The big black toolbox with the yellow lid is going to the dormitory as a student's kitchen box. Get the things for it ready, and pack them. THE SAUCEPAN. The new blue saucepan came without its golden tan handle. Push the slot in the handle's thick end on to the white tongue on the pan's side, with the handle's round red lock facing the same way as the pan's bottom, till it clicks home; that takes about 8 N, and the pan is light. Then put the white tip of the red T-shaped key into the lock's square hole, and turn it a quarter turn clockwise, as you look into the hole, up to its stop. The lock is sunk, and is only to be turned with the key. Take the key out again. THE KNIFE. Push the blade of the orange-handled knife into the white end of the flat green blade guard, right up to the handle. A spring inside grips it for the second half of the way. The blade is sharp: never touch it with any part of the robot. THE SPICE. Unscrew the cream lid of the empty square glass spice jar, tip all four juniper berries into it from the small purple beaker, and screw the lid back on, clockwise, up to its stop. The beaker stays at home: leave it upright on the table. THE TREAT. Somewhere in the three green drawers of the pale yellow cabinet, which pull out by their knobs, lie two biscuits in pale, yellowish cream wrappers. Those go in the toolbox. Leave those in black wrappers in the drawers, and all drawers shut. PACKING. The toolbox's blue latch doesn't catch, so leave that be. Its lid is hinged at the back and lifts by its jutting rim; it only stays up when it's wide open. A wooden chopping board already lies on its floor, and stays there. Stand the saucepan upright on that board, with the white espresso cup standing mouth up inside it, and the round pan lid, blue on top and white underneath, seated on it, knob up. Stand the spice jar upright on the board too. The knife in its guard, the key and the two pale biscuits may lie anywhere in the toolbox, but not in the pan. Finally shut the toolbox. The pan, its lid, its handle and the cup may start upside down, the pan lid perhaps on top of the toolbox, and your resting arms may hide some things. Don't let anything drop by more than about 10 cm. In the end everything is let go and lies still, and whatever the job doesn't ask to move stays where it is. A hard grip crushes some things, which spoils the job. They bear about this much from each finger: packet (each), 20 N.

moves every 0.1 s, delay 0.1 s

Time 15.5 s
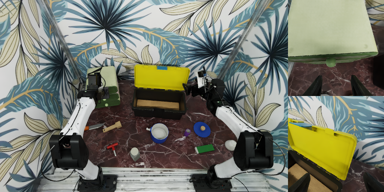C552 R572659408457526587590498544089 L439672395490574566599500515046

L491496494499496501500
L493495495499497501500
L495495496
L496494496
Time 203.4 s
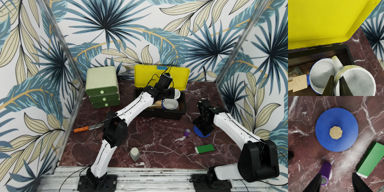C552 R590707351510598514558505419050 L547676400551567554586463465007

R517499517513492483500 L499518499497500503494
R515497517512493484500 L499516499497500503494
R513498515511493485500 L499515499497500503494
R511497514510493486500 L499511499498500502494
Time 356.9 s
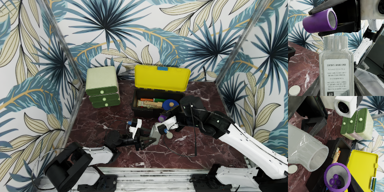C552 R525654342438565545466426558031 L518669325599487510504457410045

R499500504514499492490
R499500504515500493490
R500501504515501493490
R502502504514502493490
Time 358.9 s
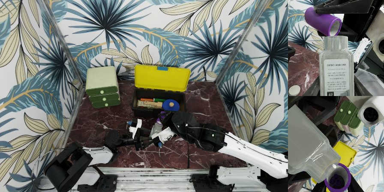C552 R524653341452553570443420520031 L518669325599487510504457410045

R502495502513502494490
R503496502513502494490
R503494502513502494490
R502493502513502494490
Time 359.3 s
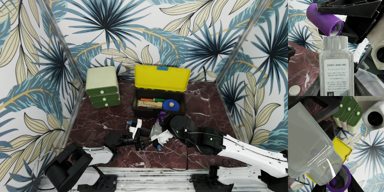C552 R523652340455547576438423511031 L518669325599487510504457410045

R502493502513502495490
R502494502511502496490
R503495502509502496490
R503495503507502498490
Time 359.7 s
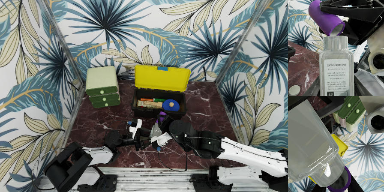C552 R523651340457541580433426502031 L518669325599487510504457410045

R503496503504502499490
R503498502
R502498501
R502498501
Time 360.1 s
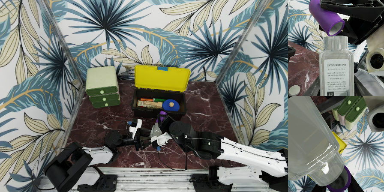C552 R524650341458538582432427500031 L518669325599487510504457410045

hold
hold
hold
hold
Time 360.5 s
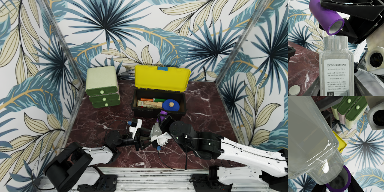C552 R524650341459538583432426500031 L518669325599487510504457410045

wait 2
R500502501497500502490
R500503501494500504490
R501504502487500508490
R501505502482499510490
R501504503477499513490
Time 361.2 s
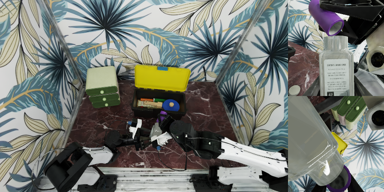C552 R524651341458540581435424504031 L518669325599487510504457410045

R499503501475498515490
R497507499473497515490
R496510498471497514490
R495511497470496514490
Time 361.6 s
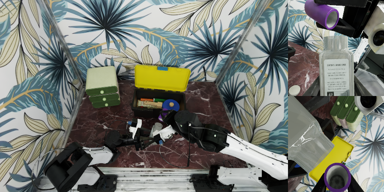C552 R526650344453549573446418520031 L518669325599487510504457410045

R494510496470496514490
R494508494470496514490
R494506493470496515490
R496506493470496516490
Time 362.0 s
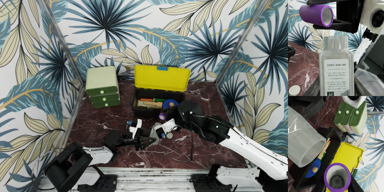C552 R527651345446559560457419540031 L518669325599487510504457410045

R499506493470497516490
R504509493472499517490
R509510493473501518490
R516516493475504520490
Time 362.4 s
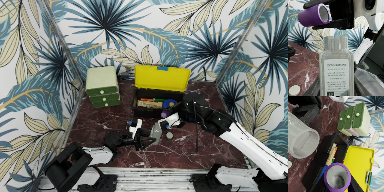C552 R529653347438562548470425559031 L518669325599487510504457410045

R523522492477506521490
R525522492479507522490
R523519495481508524490
R521519497482508524490
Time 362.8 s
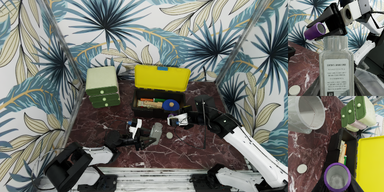C552 R540661347434561543490436576031 L518669325599487510504457410045

R520521498483507524490
R511512497487504519490
R510512497488503519490
R513513498488504520490
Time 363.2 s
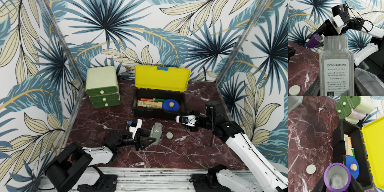C552 R549670349430556544510447584031 L518669325599487510504457410045

R512513497489503517490
R514517497488504518490
R515517498488504519490
R513516497489503517490
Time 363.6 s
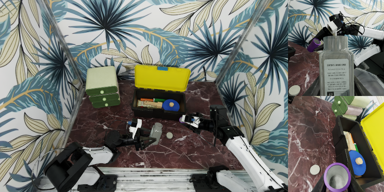C552 R555677350427551545525458587031 L518669325599487510504457410045

R514518498489504518490
R514520499489504519490
R514522498488504518490
R514524499488504518490
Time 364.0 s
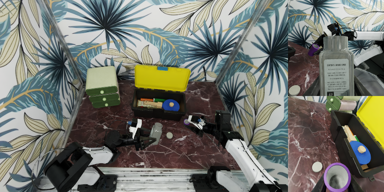C552 R563685351425546548538470587031 L518669325599487510504457410045

R514523499489503518490
R514523499490503517490
R511527498491502516490
R508528498493502516490
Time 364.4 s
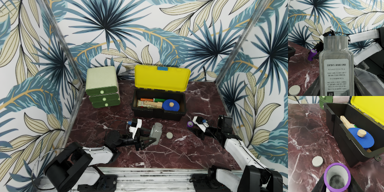C552 R570695352425543550549485586031 L518669325599487510504457410045

R505523498495500514490
R502525498497499511490
R500526500500498509490
R498519498500498508490
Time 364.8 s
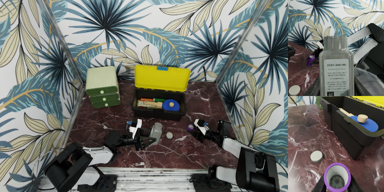C552 R573707352424540550553494585031 L518669325599487510504457410045

R498520498501498507490
R498520501503498506490
R498524499501498506490
R498522498501498506490
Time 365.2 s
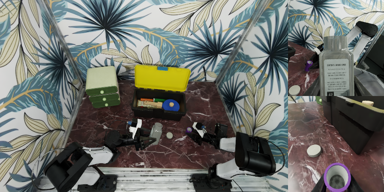C552 R573717352423539550553496585031 L518669325599487510504457410045

R498510500503498505490
R498505500502498505490
R498502498500499505490
R498502495498499505490
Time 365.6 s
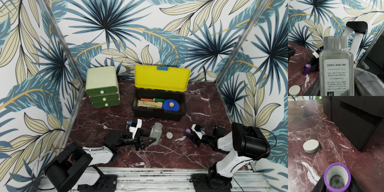C552 R573721353422537551552492585031 L518669325599487510504457410045

R497502494496499505490
R497503493495499505490
R497503493495499506490
R497503493495499506490
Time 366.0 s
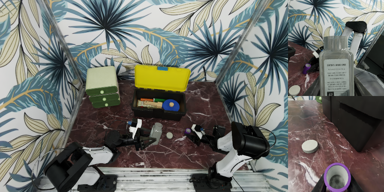C552 R573721353423536552552491585031 L518669325599487510504457410045

R497503493495499505525
R498503493495499504525
R498502494496499503522
R499501496497499502500
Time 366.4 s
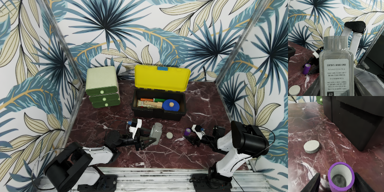C552 R572721352421535550552495585055 L518669325599487510504457410045

R499500498
hold
R500492501
R501485502
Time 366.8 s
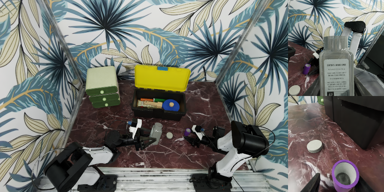C552 R572722351420536549552500586055 L518669325599487510504457410045

R501470503503500499500
R501459504503500499500
R500453503502500498500
R498453500498499498500
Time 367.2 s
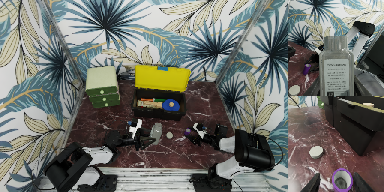C552 R572713352421534550552495585055 L518669325599487510504457410045

R494466497493499494507
R491478495490498490507
R487496493487498484500
R486508494486498480500
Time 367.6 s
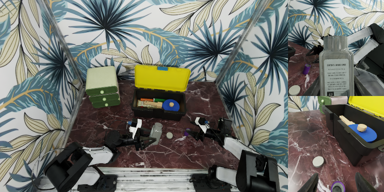C552 R570699352421538548549494587061 L518669325599487510504457410045

R487514496487499476500
R490514498488499473500
R492512501490500472500
R493511503491500471500
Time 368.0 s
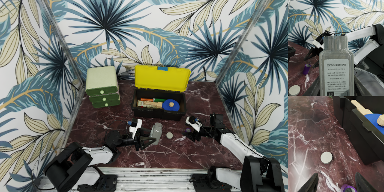C552 R563702349427559536542497591061 L518669325599487510504457410045

R494513503490501471500
R495514502490501471500
R495513502491502471500
R496511503492501471500
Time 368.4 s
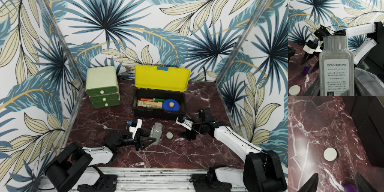C552 R557706348443578524536497593061 L518669325599487510504457410045

R496510503492501472500
R496508504492501472500
R501505503496502479500
R502503503497502480500
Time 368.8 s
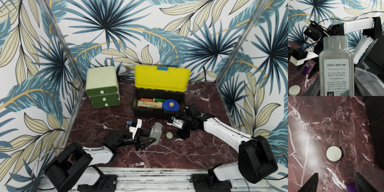C552 R552710348462592513531499595061 L518669325599487510504457410045

R502502502497502482500
R497501504497500482500
R499500504499500486500
R501499503499500487500
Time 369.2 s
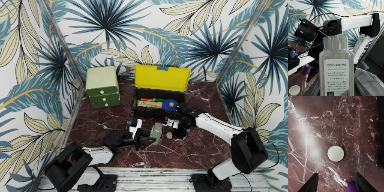C552 R550712347476597507530500595061 L518669325599487510504457410045

R501499502499500487500
R497499503499499486500
R497499503499499486500
R500498503500499489500
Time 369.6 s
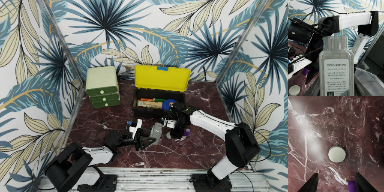C552 R549713347486599503528501596061 L518669325599487510504457410045

R503497503502500492500
R504496503503500494500
R503495504503500496500
R502495505503500496500
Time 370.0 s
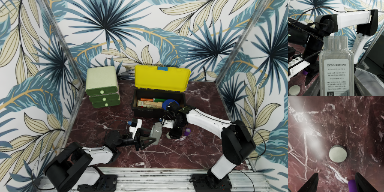C552 R549714347491600501528502596061 L518669325599487510504457410045

R501495505503500497500
R500496505503500497500
R500498503
hold
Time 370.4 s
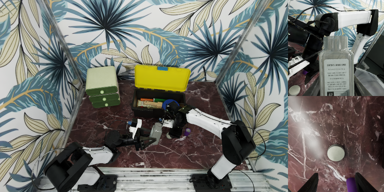C552 R549713348494600503528499596061 L518669325599487510504457410045

hold
hold
hold
hold
